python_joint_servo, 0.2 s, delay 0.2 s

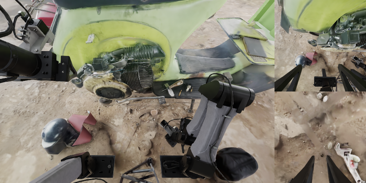R joints -17 139 10 48 -14 -56, 147 -208 24, 20 19 -96, 64 -77 -3, 32. L joints 12 76 99 -84 6 11, 272 256 505, 48 1 -88, 0 -100 -1, 92. Camera 61 7 747, 51 -1 -86, 0 -100 1
right.servo_j([-0.297, 2.424, 0.168, 0.831, -0.239, -0.978])
right.gripper.move(0.032)
left.servo_j([0.216, 1.320, 1.722, -1.465, 0.099, 0.189])
left.gripper.move(0.092)

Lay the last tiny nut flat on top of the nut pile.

right.servo_j([-0.293, 2.454, 0.169, 0.888, -0.258, -0.982])
right.gripper.move(0.033)
